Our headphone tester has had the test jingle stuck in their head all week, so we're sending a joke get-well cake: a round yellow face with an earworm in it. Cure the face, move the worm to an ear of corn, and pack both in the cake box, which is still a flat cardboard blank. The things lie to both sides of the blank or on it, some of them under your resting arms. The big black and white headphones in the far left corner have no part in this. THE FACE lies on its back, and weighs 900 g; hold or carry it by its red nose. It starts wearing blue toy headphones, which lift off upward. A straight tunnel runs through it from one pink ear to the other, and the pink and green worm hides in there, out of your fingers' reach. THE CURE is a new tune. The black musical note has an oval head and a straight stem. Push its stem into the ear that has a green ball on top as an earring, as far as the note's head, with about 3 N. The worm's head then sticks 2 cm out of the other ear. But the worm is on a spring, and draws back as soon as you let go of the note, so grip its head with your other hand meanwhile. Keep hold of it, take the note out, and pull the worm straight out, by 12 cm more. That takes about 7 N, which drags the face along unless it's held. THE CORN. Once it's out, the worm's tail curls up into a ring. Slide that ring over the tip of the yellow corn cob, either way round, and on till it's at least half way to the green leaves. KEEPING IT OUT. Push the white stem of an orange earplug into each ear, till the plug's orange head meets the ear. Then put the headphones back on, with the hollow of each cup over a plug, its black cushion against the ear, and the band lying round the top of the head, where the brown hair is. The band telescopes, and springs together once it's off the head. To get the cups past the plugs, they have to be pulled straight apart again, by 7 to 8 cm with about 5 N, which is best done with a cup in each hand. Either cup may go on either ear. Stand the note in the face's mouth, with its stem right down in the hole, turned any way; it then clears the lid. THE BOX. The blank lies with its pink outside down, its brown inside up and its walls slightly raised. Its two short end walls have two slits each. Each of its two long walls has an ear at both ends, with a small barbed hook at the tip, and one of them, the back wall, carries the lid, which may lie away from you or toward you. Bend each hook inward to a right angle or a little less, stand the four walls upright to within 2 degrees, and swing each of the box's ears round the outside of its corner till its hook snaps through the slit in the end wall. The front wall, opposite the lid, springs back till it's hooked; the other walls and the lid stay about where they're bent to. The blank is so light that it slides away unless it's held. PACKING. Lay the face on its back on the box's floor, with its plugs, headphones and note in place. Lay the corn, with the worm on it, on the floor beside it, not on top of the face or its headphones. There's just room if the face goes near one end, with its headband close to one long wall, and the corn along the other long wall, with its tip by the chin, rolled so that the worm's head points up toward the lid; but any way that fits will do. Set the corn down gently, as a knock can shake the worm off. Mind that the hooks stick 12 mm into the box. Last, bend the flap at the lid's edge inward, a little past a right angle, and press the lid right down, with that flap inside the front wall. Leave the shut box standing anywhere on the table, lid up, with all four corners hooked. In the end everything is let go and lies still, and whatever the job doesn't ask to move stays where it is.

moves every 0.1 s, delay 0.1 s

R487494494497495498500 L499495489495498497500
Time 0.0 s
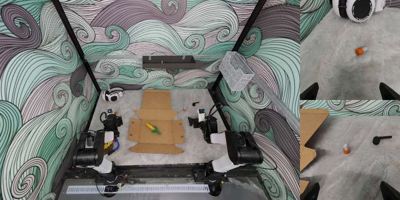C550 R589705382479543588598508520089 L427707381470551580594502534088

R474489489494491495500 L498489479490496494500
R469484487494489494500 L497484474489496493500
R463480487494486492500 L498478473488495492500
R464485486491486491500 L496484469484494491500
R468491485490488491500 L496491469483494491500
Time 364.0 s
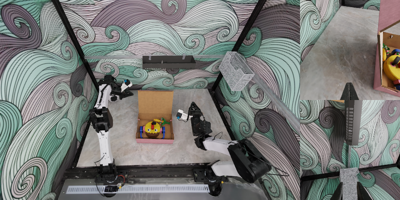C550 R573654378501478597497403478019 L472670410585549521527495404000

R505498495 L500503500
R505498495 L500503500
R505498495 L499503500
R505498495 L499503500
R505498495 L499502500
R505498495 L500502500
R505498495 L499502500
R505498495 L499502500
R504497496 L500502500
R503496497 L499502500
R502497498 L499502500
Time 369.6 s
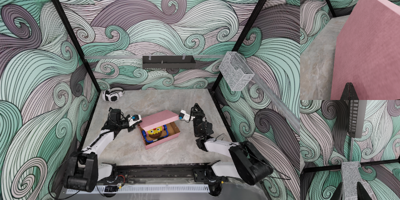C550 R579656377508480598495402480020 L490680358585536538531525408000

R486490499504493502500 L503562460466503504500
R486490499504493502500 L503562460465503504500
R486490499504493502500 L503562460466503504500
R487490499503494502500 L503562460466503504500
R487490499503494502500 L503562460465503504500
R487490500503494502500 L503562460465503504500
R487490500504494502500 L503562460465503504500
R487490499504494502500 L503562460465503504500
R487490499503494502500 L500500500500500500500
R487490500503494502500
R487490500504494502500 L500505499
R487490500503494502500 L501507498496500500500
R495494501 L501507498496500500500
R502498502 L501507499496500500500
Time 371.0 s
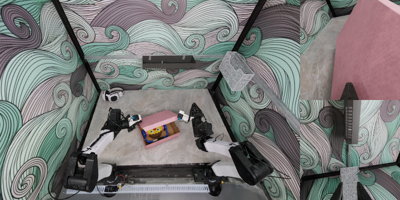C550 R575654376501477597499403477020 L490680358585537538531525408000

R504499503 L501507499497500500500
R504499503 L501507499497501500500
R505499503499503500500 L501507499496501500500
R505499503499503499500 L501507499496501500500
R512497505499504499500 L494504499496500500500
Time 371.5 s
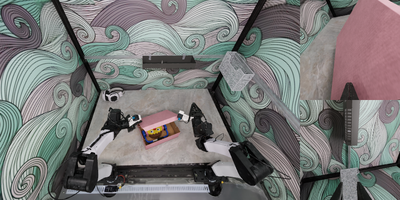C550 R574654376499476597500403476020 L490680358585537538531526408000

R520495508499504499500 L487501499496500500500
R527494510499504499500 L485499495492500497500
R530497512498504499500 L486494492490500494500
R534501508496503499500 L493489488486500489500
R539504505495502498500 L497487485483500486500
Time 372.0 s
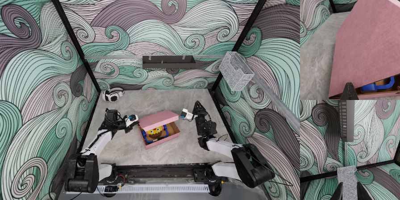C550 R580650378501473596500404473020 L485681356584539538534518408000

R545505501495502498500 L499487484480499483500
R546509499495501498500 L499488483478498482500
R530516501493499499500 L501492487482499486500
R529520500492498499500 L501495485481498485500
R532520499491499500500 L501497484478498484500
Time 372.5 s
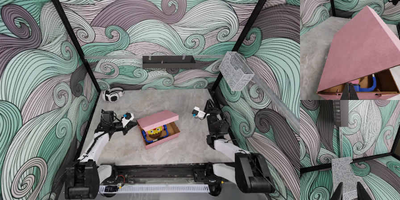C550 R597646377503470595499405470020 L484677351588532535538496408000

R529519499492500500500 L500498487482498487500
R518518500492501500500 L500496488481498486500
R505519502492500501500 L501496486479498485500
R505519503492501501500 L502496484476497483514
R507518502493503501500 L503494483475497481507
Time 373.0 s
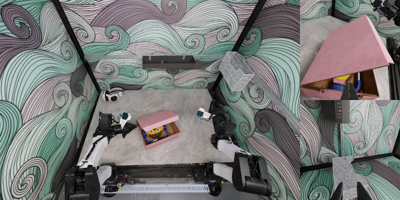C550 R603646376500471596499404471020 L483675346590527533541470414001

R508518502493504501500 L505493485475497481507
R509517502493504501500 L505492487475497481500
R510517502493505501500 L507491489476496481508
R510517502493505501500 L508490489476496481505
R510517502493505501500 L508489489477496481508
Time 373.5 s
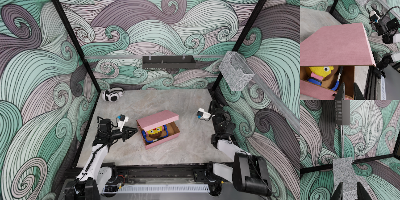C550 R603647376498471596500404471020 L484675339592518534537438431013

R510517502493505501500 L509487490477497481506
R510517502494505501500 L507488494484499486500
R510517503494505501500 L506489496485499488506
R510517502494505501500 L505490497487498489505
R510517502494505501500 L506493495486498489500
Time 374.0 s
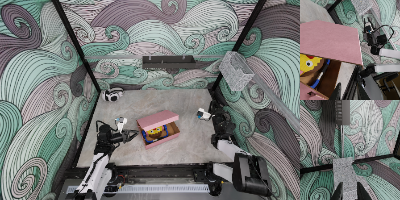C550 R603647376498471596500404471020 L487673335593509535527418450023

R510517502494505501500 L504494498491497492500
R510517502494505501500 L503493500491497493506
R510517502494505500500 L503493500491496492506
R510516503494505500500 L504495498489496491500
R508513503495504500500 L503496499489496492500
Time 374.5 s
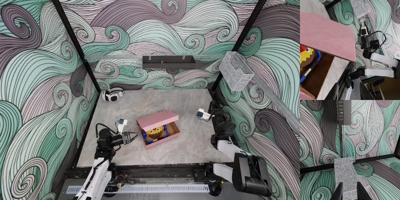C550 R603648376498473596500404473020 L488671332594505535519409463030

R508511503495504500500 L501495503493496494500
R508511503495504500500 L500495505497497497500
R507511503496504500500 L500498506498497498500
R507509502496504500500 L500499505
R507508502497504500500 L501499505
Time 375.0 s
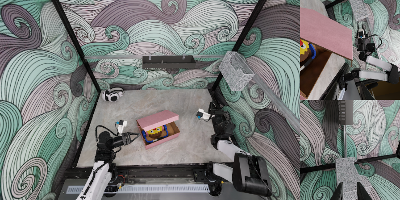C550 R603649376498474597500403474020 L489670331593503537515406470030

R508508502497504500500 L501499504
R507508502497504500500 L501499504
R507508502497504500500 L500499504
R507508502497504500500 L500500504
R507508502497504500500 L500500504
R507508502497504500500 L500500504
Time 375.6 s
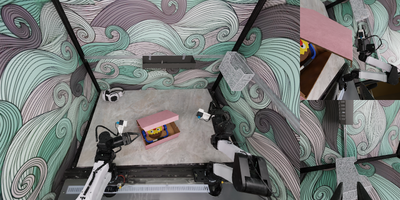C550 R603649376499474597500403474020 L489670331593503537515406470030

R506508502497503500500 L500499504
R505507502497502499500 L500499504
R503505501 L500499504
R502503501 L500499504
R501503500 L500499504
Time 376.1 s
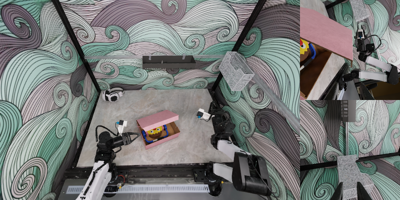C550 R604650377501476597500403476020 L489670331593503537515406470030

R501502500 L500499504
R501502500 L500500503
R501501500
R501502500
R501501500
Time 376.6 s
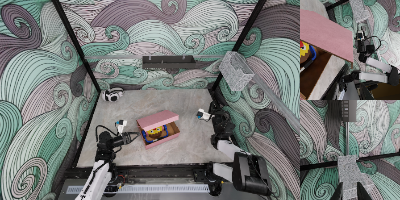C550 R604651377501476597500403476020 L489670331592502538515406470030

hold
hold
hold
hold
hold
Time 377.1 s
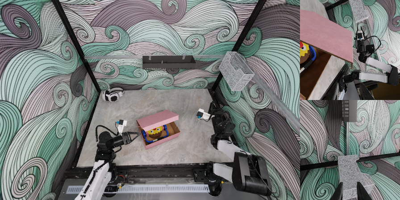C550 R604651377501477597500403477020 L489670332592502538515406469030

hold
hold
hold
hold
L506499501503500500500
L512498503505499500500
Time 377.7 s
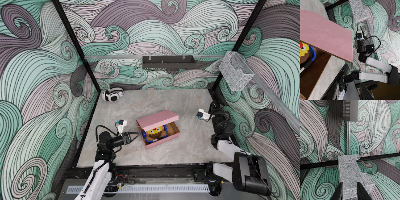C550 R605651377502477597499403477020 L489670331592502538514406469030

L515497505506498500500
L513495508507496500500
L510494510507495500500
L509494511507495500500
L504494509506495500500
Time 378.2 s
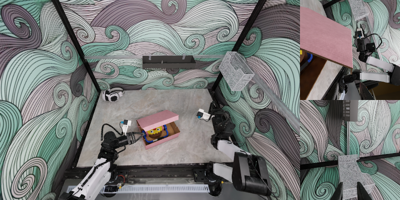C550 R605651377502477597499403477020 L495671332593502537514407467030

L504493508506496500494
L504492507506497500494
L506491506506498500500
L506490506506498500500
L507489507505498500500
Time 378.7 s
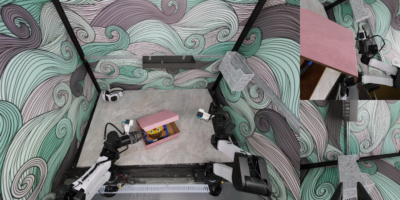C550 R605651377502477597499403477020 L498672333592502539516407468025

L506487507506499499500
L504488507505498499500
L501486506506498499500
L500486505506498499500
L500487505505498499500
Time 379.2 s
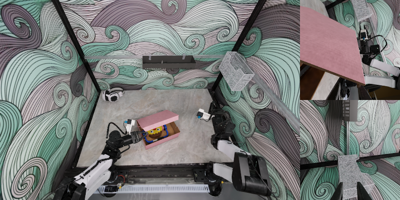C550 R605651377502477597499403477020 L500673334592503539517407468025

L500486505505498499500
L500487505505499499500
L500487505505499499500
L500487504505499499500
L499487504505499499500
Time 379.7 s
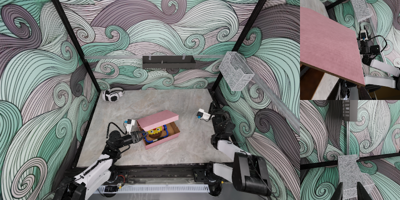C550 R605651377502477597499403477020 L500673334592503539517407468025

L499487504505499499500
L499487504505499499500
L500487504505499499500
L500487504505499499500
L500487504505499499500
L499487504505499499500
L499487504505499499500
L500487503505499499500
L500488503505499499500
L500488503505499499500
L500488503505500499500
L500488502505500499500
L500488502505500499500
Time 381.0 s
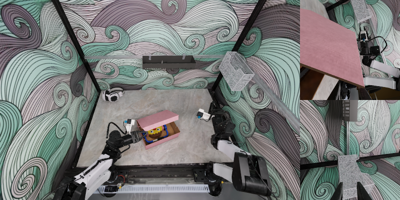C550 R605651377502477597499403477020 L500673335592503540517407468025

L500488502504500499500
L500488502505500499500
L500488502505500499500
L500488503504499499500
L500488503504499500500
L500486503505499499500
L500485503505500499500
L500485503505500500500
L500483503505500500500
L500483503505500500500
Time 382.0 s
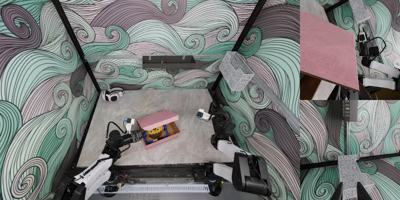C550 R605651377502477597499403477020 L500671336592502540517408466025

L499486503504500500500
L499490502
L500492501
L500493501
L500493501
L500492501
L500493501
L500493501
L500493501
L500493500
L500493501
L500493501
L500493501
L500493501
L500493501
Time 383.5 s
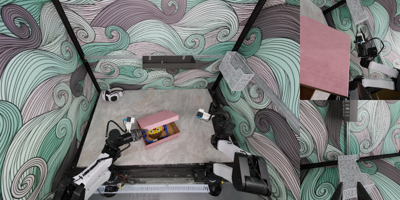C550 R605651377502477597499403477020 L500668336592500540516408464025

L500494500
L499497500
L499499499
hold
hold
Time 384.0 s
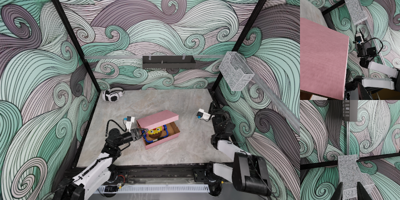C550 R605651377502477597499403477020 L500667336592500540516409462025

hold
hold
hold
hold
hold
hold
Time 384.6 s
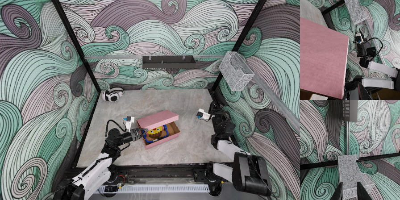C550 R605651377502477597499403477020 L500667336592500540516409462025

L500501500
L500503500
L500504499
L500505499
L500507499
L500508498
L500508498
L500508498
L500508498
L500508498
L500508498
L500508498
L500507499
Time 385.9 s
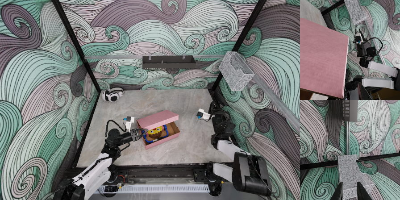C550 R605651377502477597499403477020 L500667336592500540516409462025

L500504500
L500502500
L500503500
L500503500
L500503500
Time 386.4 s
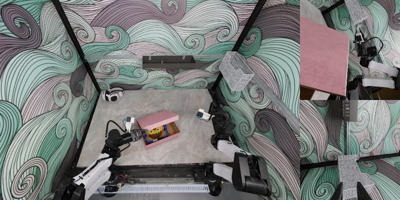C550 R605651377502477597499403477020 L500668336592499540516409461025

L500503500
L500504500
L500504500
L500503500
L500503499
L500504499
L500505499
L501507499
L501507499
L500507500
L500505500500499500476
L500504500500499500476
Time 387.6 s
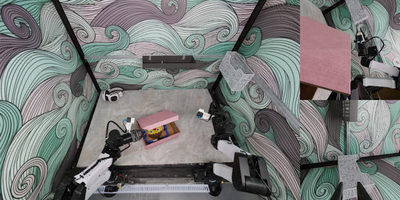C550 R605651377502477597499403477020 L500669336592500540516409462017

L500503500500499500492
L500504501
L500504501
L500504501
L500503501
L500503501
L500504501
L500503501
L500503501
L500503501
L499504501502499501499
L499504501504499502499
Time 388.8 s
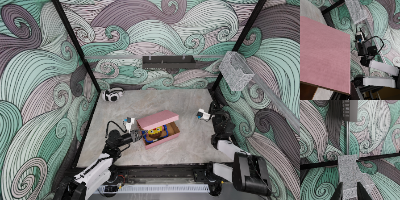C550 R605651377502477597499403477020 L500669336592499539516409461002

L499504502509499504499
L499505502512499505499
L499505503515499506499
L499505503517499507499
L499504502517500507499
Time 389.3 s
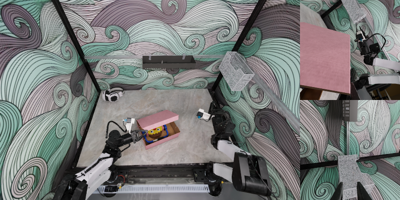C550 R605651377502477597499403477020 L500670336592498539520416450002

L499504502518500508499
L499504502518500508499
L498503502518500508499
L498503502518500508499
L498503502518500508499
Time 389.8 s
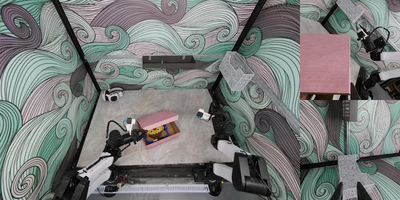C550 R605651377502477597499403477020 L500671337592498540527430434002

L498502502519501507499
L498502502519501507499
L498501502519501507499
L498501502519501507499
L498500502519501508499
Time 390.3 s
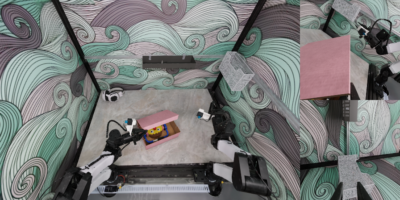C550 R605651377502477597499403477020 L500671338592497539532449420002

L498500502519501508499
L498500502519501508499
L499500502519501508499
L499499502515501506499
L499498501513501505499
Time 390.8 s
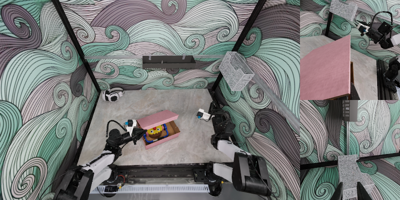C550 R605651377502477597499403477020 L499672339592498539535465413002

L499497501512501504499
L499497500511501504499
L499497500511501504499
L499496500511501504499
L499496500511501504499
L499496500511501504499
L499496500511501504499
L499496500511501504499
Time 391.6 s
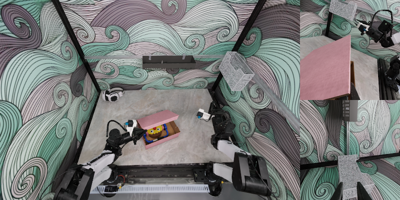C550 R605651377502477597499403477020 L499672339592498538535467413002

L500496500510501503499
L500495500509501502499
L500495501508500502499
L500494501508500502499
L500494501508500501499
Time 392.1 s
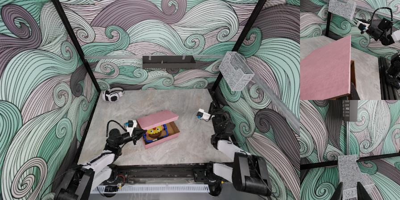C550 R605651377502477597499403477020 L499673339593499538535470412002

L500494501507500501499
L500494501507500501499
L500494501507500501499
L500494501507500501499
L500494501507500501514
L500494501507500501514
L501493501504501500510
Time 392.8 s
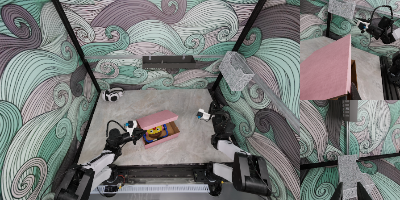C550 R605651377502477597499403477020 L499673339593499537536475410010

L501494502
L501494502497500497500
L501496502495499497500
L500496502494499496500
L500497502494499496500
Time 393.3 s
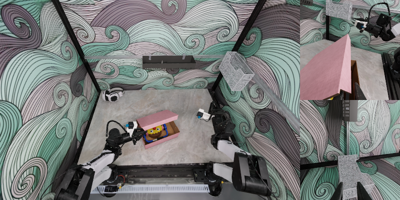C550 R605651377502477597499403477020 L499672338593498536535482408015

L500497502494499496500
L500497502493499497500
L494499499493499497500
L488500497492499497500
L483501495492500497500
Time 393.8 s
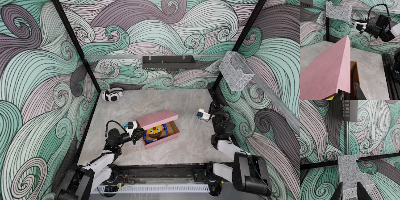C550 R605651377502477597499403477020 L498670339593496537536485408015

L482507491489501497500
L483512489487502499500
L484515489485503500500
L487517495483506506500
L489519501481508511500
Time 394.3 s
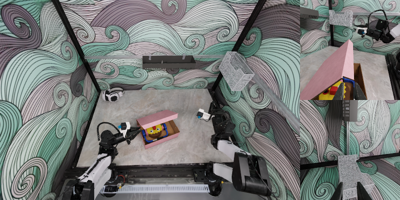C550 R605651377502477597499403477020 L490666337592493539538493408015

L492515507482509517495
L493515508482510520495
L493522506479510523495
L492528504477510525500
L492527502478510526500
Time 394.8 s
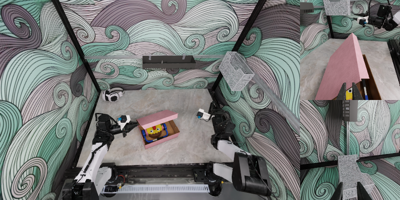C550 R605651377502477597499403477020 L486662345594513533533504406007

L492523499480509527500
L498521496481508525495
L504524491480506522495
L514527485479503514500
L519525487480501508500
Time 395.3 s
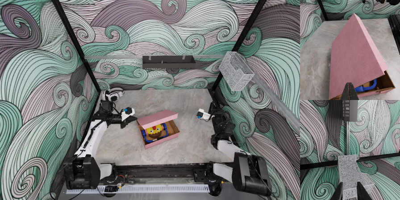C550 R605651377502477597499403477020 L485664352588541524522511403000

L519521491481498504500
L517518495482495502500
L514516498482494501500
L512516497482494500500
L510517497482494500500
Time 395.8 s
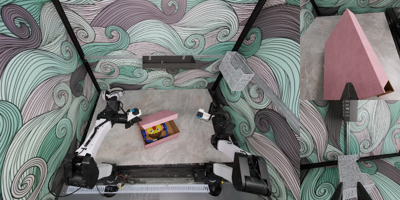C550 R605651377502477597499403477020 L492666352586546520517511402000

L510518496482495500500
L511519495482495500500
L511519495482495500500
L508519494483495500500
L504519493483495500500
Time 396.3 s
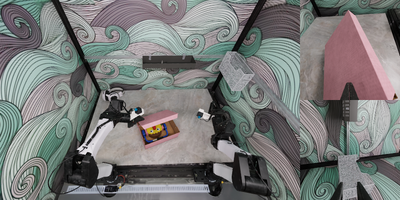C550 R605651377502477597499403477020 L495666353586546520518510402000

L502519492482495500500
L502518491482496500500
L502518491483496501500
L502518491483496501500
L502518491483496500500
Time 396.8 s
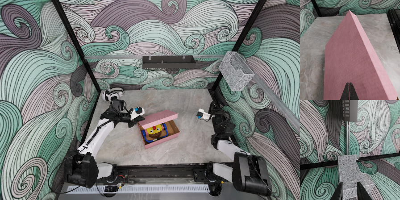C550 R605651377502477597499403477020 L496666354586546521518510402000

L502518491483496500500
L502518491483496500500
L502518490482496500500
L502518490482496500500
L502518490482496500500
L502518490482496500500
L502518490483496500500
L502518490483496500500
L502518490483496500500
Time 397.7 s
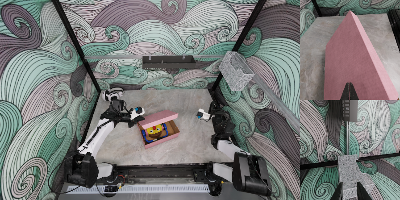C550 R605651377502477597499403477020 L496666354586546521519510402000

L502518490483496500500
L502518490483496500500
L500500500500500500500
hold
hold
L501503496494498499500
